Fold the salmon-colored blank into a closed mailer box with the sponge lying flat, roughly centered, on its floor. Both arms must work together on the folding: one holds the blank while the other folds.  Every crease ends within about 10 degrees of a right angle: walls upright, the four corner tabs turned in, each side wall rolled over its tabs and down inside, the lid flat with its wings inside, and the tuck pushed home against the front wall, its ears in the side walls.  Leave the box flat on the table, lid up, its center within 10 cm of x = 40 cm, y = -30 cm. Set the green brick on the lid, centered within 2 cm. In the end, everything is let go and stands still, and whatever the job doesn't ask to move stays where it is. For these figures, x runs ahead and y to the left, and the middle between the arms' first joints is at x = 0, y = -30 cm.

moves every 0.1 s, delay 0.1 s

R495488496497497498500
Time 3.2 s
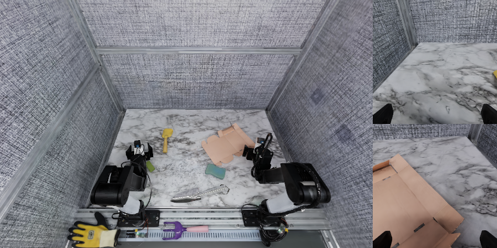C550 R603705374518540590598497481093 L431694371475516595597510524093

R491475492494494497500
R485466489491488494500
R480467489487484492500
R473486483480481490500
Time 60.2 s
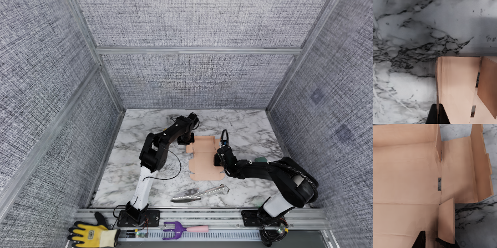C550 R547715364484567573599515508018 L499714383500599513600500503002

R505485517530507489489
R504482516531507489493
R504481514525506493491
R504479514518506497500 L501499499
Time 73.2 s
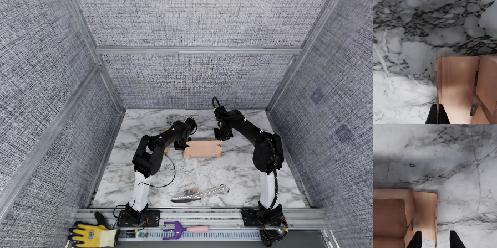C550 R553702383499599513600500509030 L494714374499599512600500504002

R499502500
R500502500
R500502500
hold
R500502499
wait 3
R501510494497501499500
R502517489495502499500
R503524486495503499500
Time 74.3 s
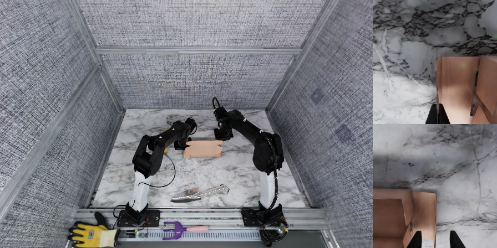C550 R553704382499599511600500509030 L494714374499599512600500504002

R502526487496503500500
R499527493498503501500
R497525499500502502500
R495516503502502502500
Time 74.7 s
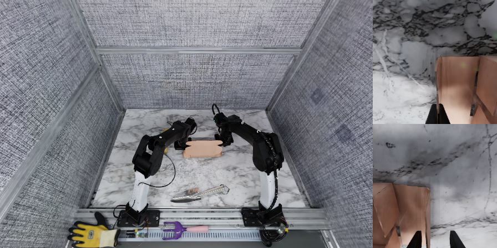C550 R555712378502600507600498508030 L494714374499599512600500504002

R495510503501502502500
R495506502500502502487
R496505501500502502487
R496505499499501501492
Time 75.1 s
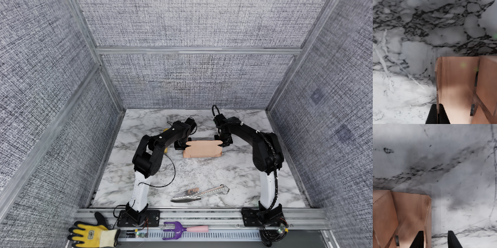C550 R554713379501600509600499508018 L494714374499599512600500504002

R497505498
R497505497
R498505498
R499505498498501500483
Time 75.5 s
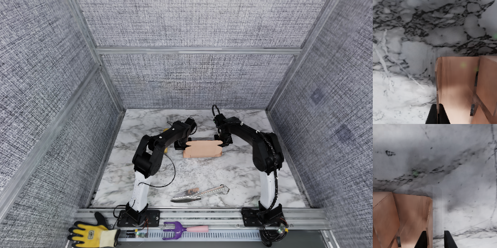C550 R554714379500600509600500506018 L494714374499599512600500504002

R500504499499500500483
R500502499499500500494
hold
hold
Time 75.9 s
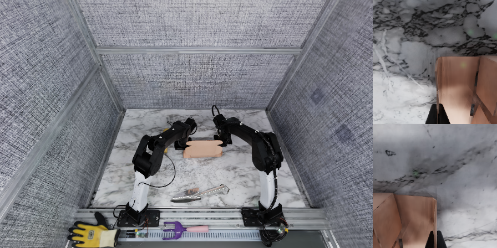C550 R553715379499600508600501506001 L494714374499599513600500504002

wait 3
R500496499
R499492499
R498489499
R497485500
R495484502500500506521
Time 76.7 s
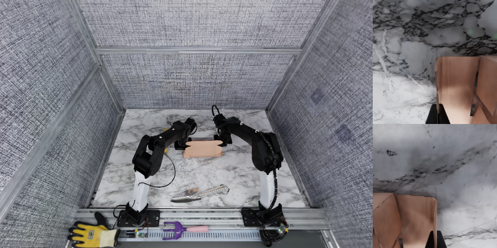C550 R553713379499600508600500506001 L494714374499599513600500504002

R492484504499500513521
R483486503499500521534
R475485505500500526519
R470483505502500529526
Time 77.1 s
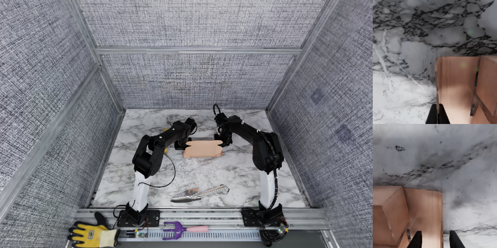C550 R551713378488599503599512504039 L494714374499599513600500504002

R468481503503499531516
R473479504504499525514
R478474507506499518506
R491468510507499520509
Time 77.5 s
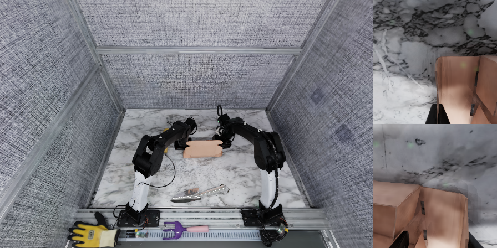C550 R547715377469595499595531501059 L494714374499599513600500504002

R502466511507499525506
R507472510507499530510
R511481510507499531507
R501492507508497524500
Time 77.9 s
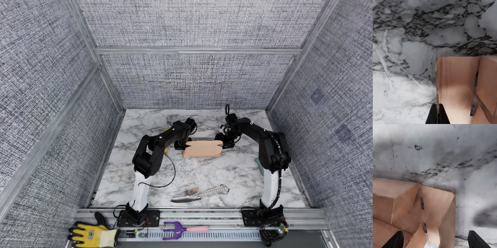C550 R552713378451587500587549496071 L494714374499599513600501504002

R492496507509495517500
R486496508510495510500
R487500506508495506500
R490502504506496504500
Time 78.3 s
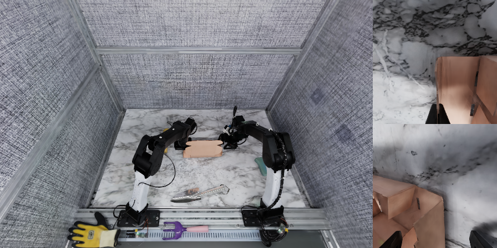C550 R553713379441581503581559498071 L494714374499599513600501504002

R491503502505497503500
R486503501504497502500
R481503499503497502500
R477502498503497501500
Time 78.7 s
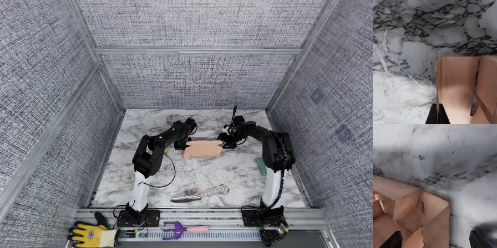C550 R550713380439579505580561501071 L494714374499599513600501504002

R477501498
R480495498
R484490499
R483484500501501498500
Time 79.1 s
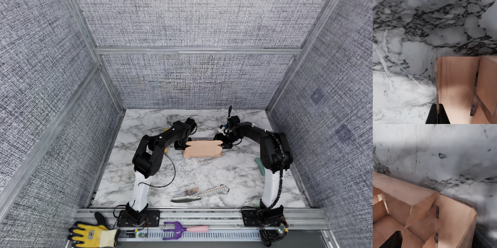C550 R545713379440580504580560503071 L494714374499599513600501504002

R479477501502500495500
R475475500503499493500
R475472503504499493500
R483478504504500494500
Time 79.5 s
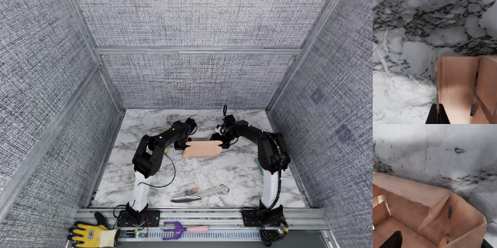C550 R539711378446584502584554503071 L494714374499599513600501504002

R491483505504501494500
R496487505503501497500
R496487506503501499500
R501486506504501496493
